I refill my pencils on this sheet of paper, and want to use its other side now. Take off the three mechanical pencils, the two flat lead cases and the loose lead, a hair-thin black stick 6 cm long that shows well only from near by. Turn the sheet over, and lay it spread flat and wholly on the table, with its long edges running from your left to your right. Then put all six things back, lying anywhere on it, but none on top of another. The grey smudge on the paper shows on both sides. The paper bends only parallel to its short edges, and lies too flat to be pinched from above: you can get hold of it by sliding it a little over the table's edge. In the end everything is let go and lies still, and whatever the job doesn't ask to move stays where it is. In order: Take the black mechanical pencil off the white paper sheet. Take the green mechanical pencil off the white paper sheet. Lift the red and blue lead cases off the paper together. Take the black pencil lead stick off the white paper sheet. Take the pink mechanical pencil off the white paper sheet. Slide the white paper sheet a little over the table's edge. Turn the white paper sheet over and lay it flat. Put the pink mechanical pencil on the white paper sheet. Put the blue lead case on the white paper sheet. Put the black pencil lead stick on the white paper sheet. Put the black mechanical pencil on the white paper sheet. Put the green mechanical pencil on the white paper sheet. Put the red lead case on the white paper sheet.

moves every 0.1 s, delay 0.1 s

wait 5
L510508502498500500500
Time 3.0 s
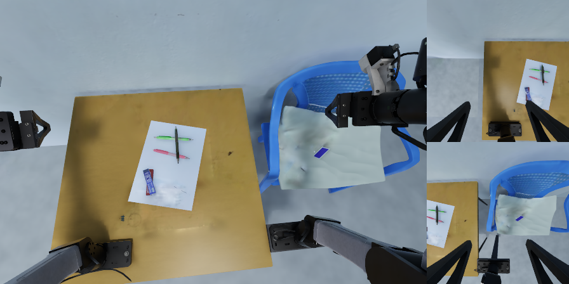C569 R582608313493589546600504508092 L405609297495588547599499511092

L520515505496500500500
L539530510492500499486
L551539514490498499486
L557546518488495500483
L557550520487493500490
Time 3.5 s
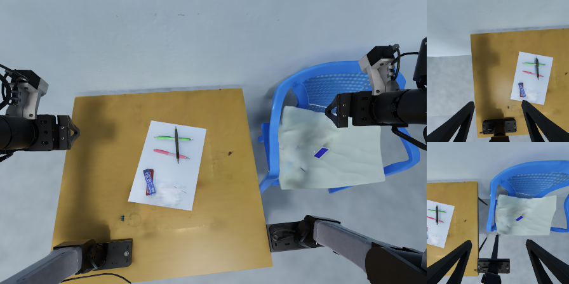C569 R582608313493589546600504508092 L424621300501593536600498502075

L555550521488491500485
L555549521489490500490
L557548521489491500485
L559549520489492500490
L561548520489492500485
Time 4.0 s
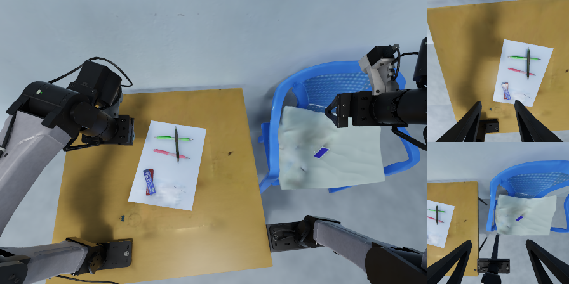C569 R582608313493589546600504508092 L449644306499599514600500504051

L563543523490493499490
L562543523490494498485
L559547519489494497490
L542549510491495497495
L527548504495496498500
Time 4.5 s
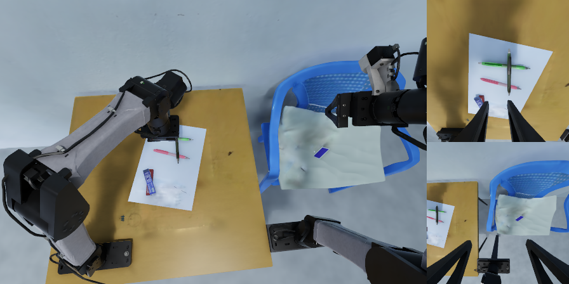C569 R582608313493589546600504508092 L472666314497600500600503507032

L513529500498496498500
L506516498498497499500
L504508497498498499500
L502507495497499500500
L501507493496499500500
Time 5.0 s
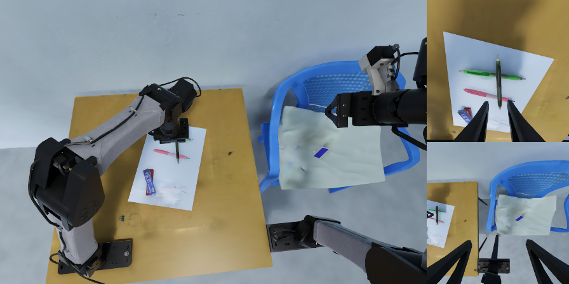C569 R582608313493589546600504508092 L475671316500600502600500509032

L500507492495499501500
L500507492496499501500
L499505493496499501500
L499502494497500501500
L498500496
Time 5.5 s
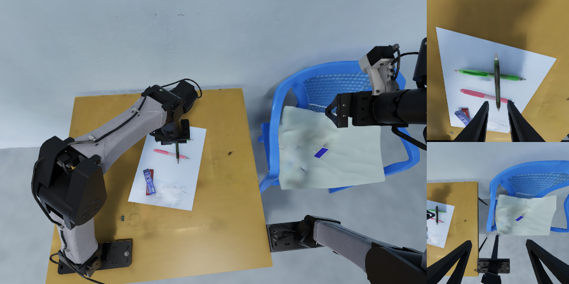C569 R582608313493589546600504508092 L476673315500600500599500510032

L498500496
L498499497
L498499497
L498499498
hold
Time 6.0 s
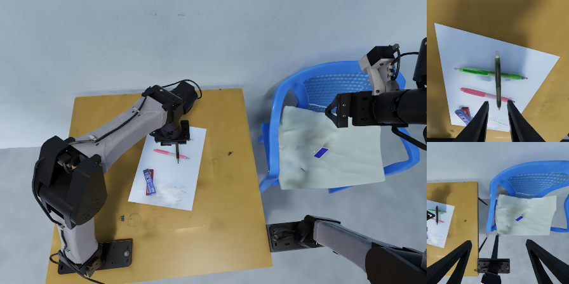C569 R582608313493589546600504508092 L475673314499600498599501510032

hold
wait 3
L503505504
L506511506
L506516506
L506516506
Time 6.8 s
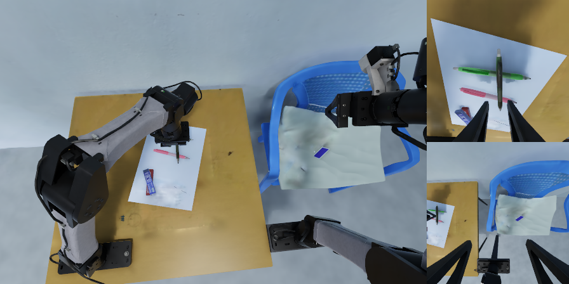C569 R582608313493589546600504508092 L475676313497600495599503510032

L506513508504500498500
L506513508504500498500
L505515507504500498500
L504515507503500498500
L504514506503500498500
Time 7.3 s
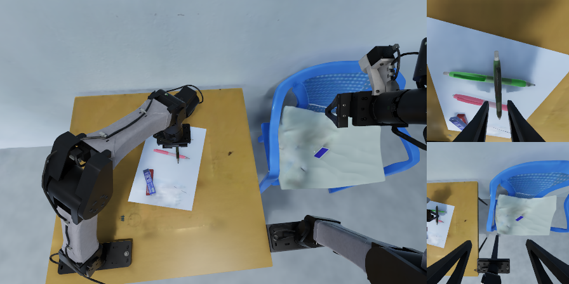C569 R582608313493589546600504508092 L476680314498600496600503510032

L504512506503499498500
L504511506503500498500
L504511506503500498500
L504511506503499499500
L503510505503499499500
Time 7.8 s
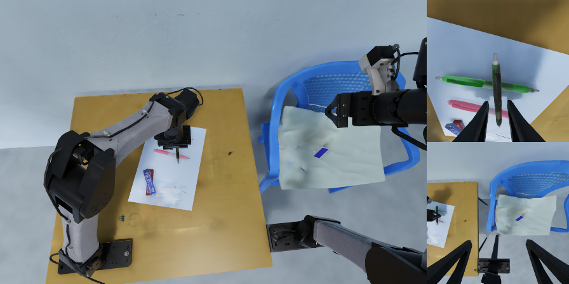C569 R582608313493589546600504508092 L476683314498600496600502510032

L503508505503499499500
L503506505503500499500
L503505505503500498500
L503505505503500499500
L503505505503499499500
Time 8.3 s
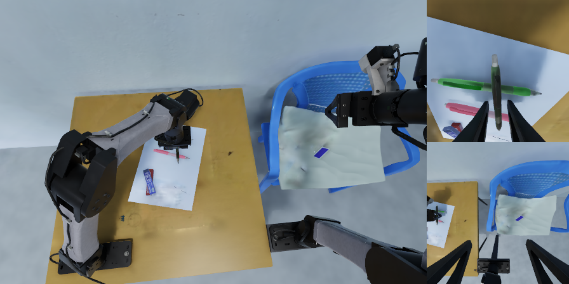C569 R582608313493589546600504508092 L476684314498600496600502510032

L503504505
L503503504
L503503503
L503498503502500499488
L503492503502500499488
L501492503501500499474
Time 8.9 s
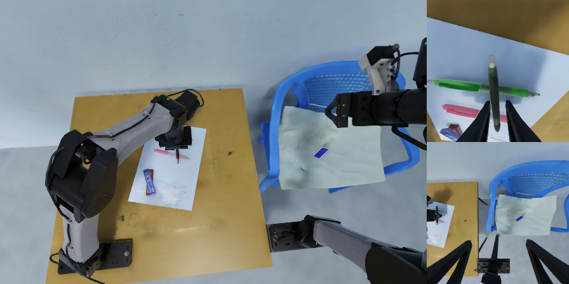C569 R582608313493589546600504508092 L478684314500600497600500509015

L498493504501499500480
L496493503501499501492
L496493502501499501492
L496493503501499501492
R492504501500497500500 L495477503
R484508502499494499500 L495461503
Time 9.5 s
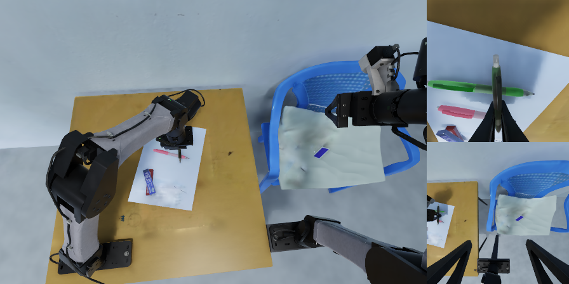C569 R581608313493589546600504508092 L478684314500600497600500509010

R463519504498486498492 L480450512501512501492
R447526506499480497492 L463444521501524501492
R437531508500477496489 L441456529500537501492
R436529510502477496493 L429469532500547502492
R436527514503478497490 L427481531500554502492
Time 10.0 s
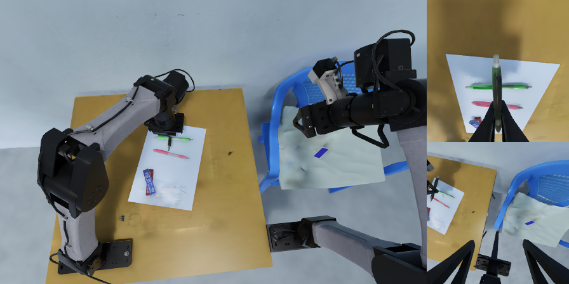C569 R559620312482592535592503540079 L465672326501600499599499487010

R436529517502478497493 L430488530499559502492
R434534518501478497490 L435497531499564502492
R433536517501477497493 L437506531497566503492
R432535516501475497490 L452520519496552503492
R431534516501474497493 L467527510496537502492
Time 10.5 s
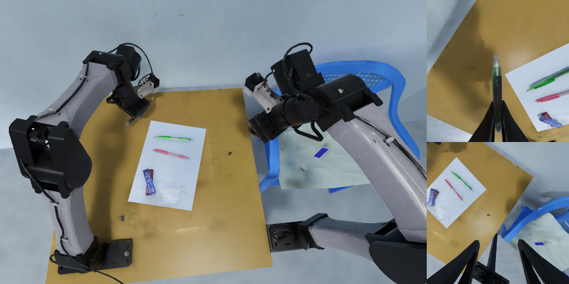C569 R531634315476594524574502568063 L438672341501600501572500431010

R429533516501473497490 L485520500497523502492
R427528517502472499493 L495511500499515501492
R425525516503471500490 L499506500500509500492
R425526514502470501493 L499504501500506500492
R424529510500469500490 L499504500499504500492
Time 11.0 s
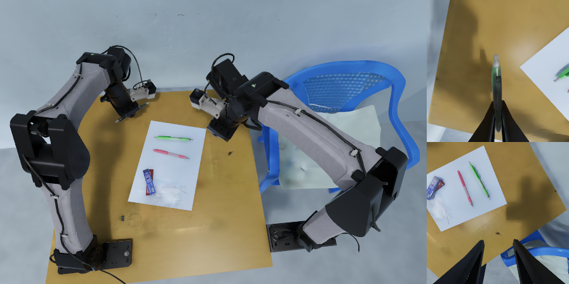C569 R504650320476596513546500589047 L434676341500600499560500420010

R424531508498469500493 L499503500499503500492
R434538504497471500491 L499503499
R446547498495473498494 L500502500
R469551493495481498500
R483550492495488498500
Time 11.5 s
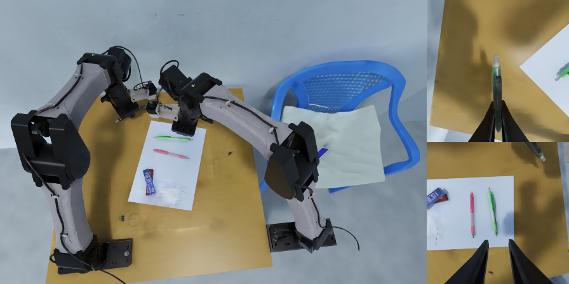C569 R478667324474597504514499599035 L434677341500600498557499418010

R494532492496494500500
R494517496498496502500
R494510496498497502500
R495508496498497501500
R497508494497497501500
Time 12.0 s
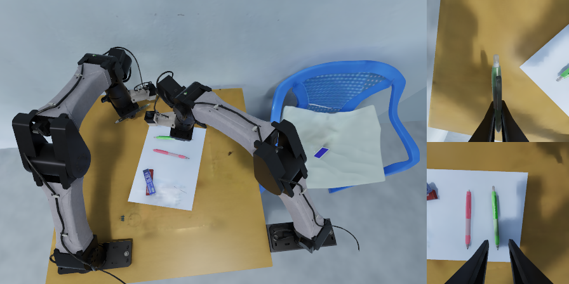C569 R477673324475597503511500599035 L434677341500600498557499418010

R497509494497497501500
R498509494497498500500
R499508495497499500500
R500505496
R500502498
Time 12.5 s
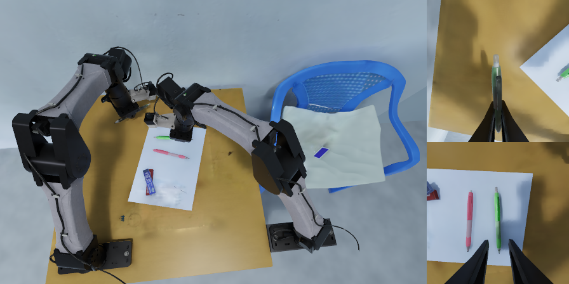C569 R477675323474597500509503600035 L434677341500600498557499418010

hold
hold
hold
R499504502500499499500 L500507499
R498509504500498499500 L500514499
R498513504 L500518499
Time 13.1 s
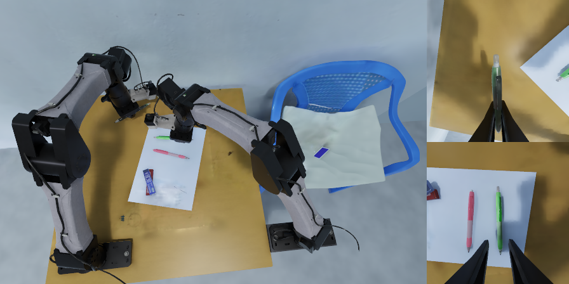C569 R477678322476597498508504600035 L434677342500600499557499418010

R498510505 L499522498
R497505506502500502500 L500521498
R497504505502500502500 L500517499
R499506503 L500513500
R500507503 L500511500
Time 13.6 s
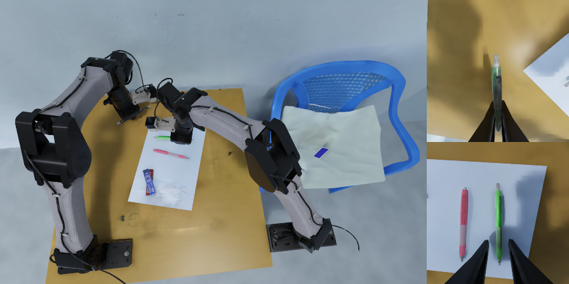C569 R476681323475597498507504600035 L434681341500600499557499418010

R500507502 L500510498
R501507502 L500510498
R501507502 L500510497
R501506502 L499509497
R501506502 L500508498
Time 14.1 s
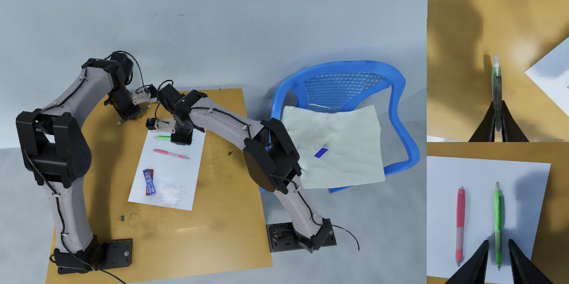C569 R476683323475597499507503600035 L434683341500600498557499418010

R501507502 L500504500
R501507502
R501507502
R501507502
R501507502
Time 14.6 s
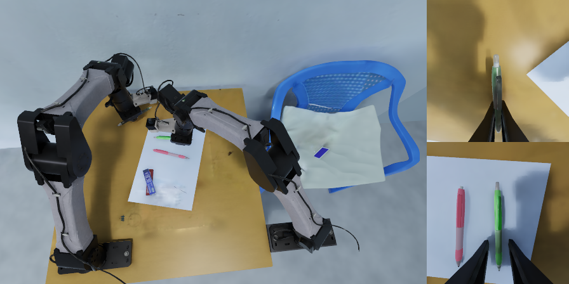C569 R476683323475597499507503600035 L434683341500600499557499418010

R501507502
R501507502
R501507502
R501507502
R501507502500500500466 L500500499500500500517
R501507502500500500466 L500500499500500500517
R503507500500500499487 L500499500500500500513
R504507499499500499492 L500498501
R504507499499500499492 L500498501
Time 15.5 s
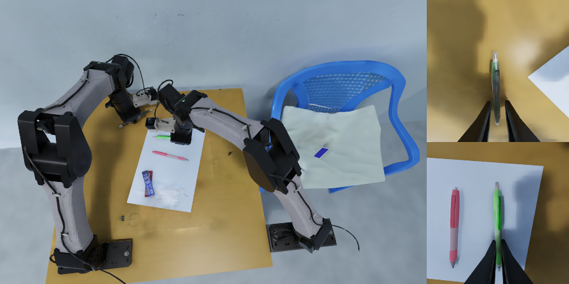C569 R475683324474596500507502600009 L433684341499600498557499418025

R504507499499500499492 L500498501
R504490499 L500498501
R504473499 L500498501
R521457506499502499492 L500483500
R535442515500504500492 L501468500
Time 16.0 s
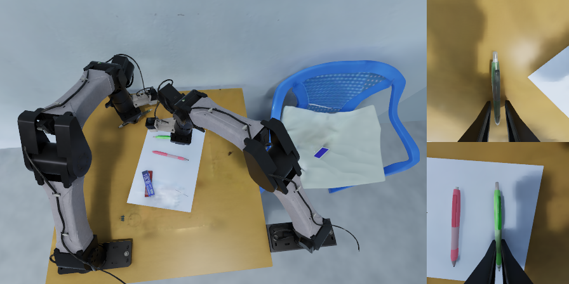C569 R475681323474597499506503600009 L433684341499600498557499418025

R557449522500506500492 L507454484501490500500
R573453532502508501492 L512444467500479500500
R581465533502509502492 L518453442499466500505
R580479530502508501492 L524463429500457500505
R557497521502504501492 L526478425500451500505
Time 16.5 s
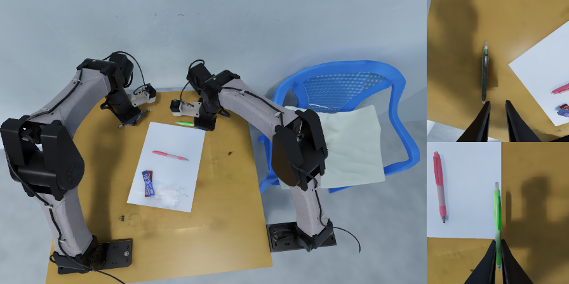C569 R502674334476597499518506598009 L438672326499600495575498434029

R535509515504500502492 L526487435504448500500
R513501511506498504492 L526490442506446500505
R500490508506498504492 L526489443507445500500
R496481510507499505492 L527490445508442500505
R496479509506500504492 L527492444507440500500
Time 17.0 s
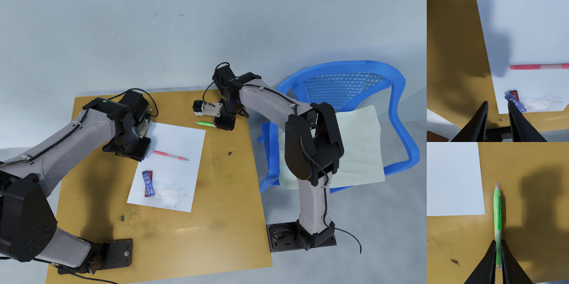C569 R512681336477597498519507598009 L448671296497600493599502487035

R498480507505500503492 L521504457507451499500
R499480505504500503492 L515513471506463498500
R499480505504500503492 L509511489505476498500
R499482504503500502492 L506503501505485497500
R499488502 L506495507506491497500
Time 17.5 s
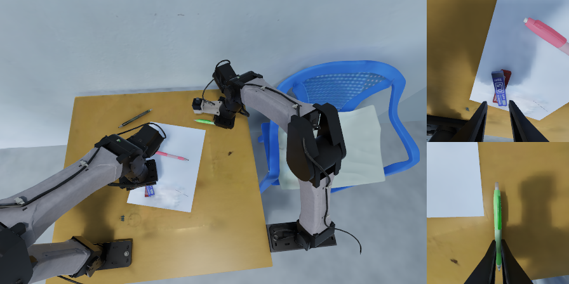C569 R511677338474597501518504598009 L454676282497600494596504528037

R500496501 L504494505505495497500
L503494503503497498500
L502494501503499498500
L502494501503500498500
L502495500
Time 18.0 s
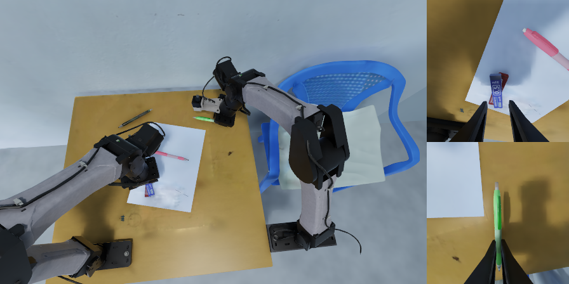C569 R511676338474596503518502598009 L454675283499600498595502532037

R501502499 L501498500
R502503498
R502503498
R502503498
R502503498
R502503498
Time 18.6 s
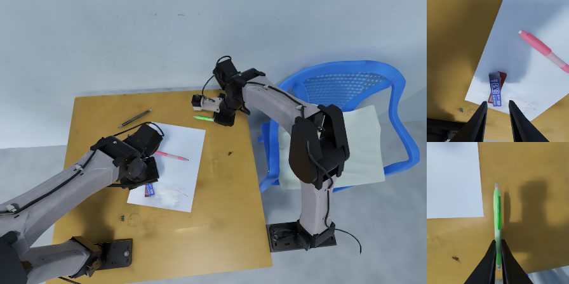C569 R511675339474596503518502598009 L455674283500600499595500532037

R501503499
R501503499
R501503499
R501503500
R501502500
R501502500
R501502500
R500502500
R500502500
R501502500
R501502500
R500510500 L499506498499499500505
R500517500 L498512495499498500505
R501521500 L498516496
R501524499 L500517499
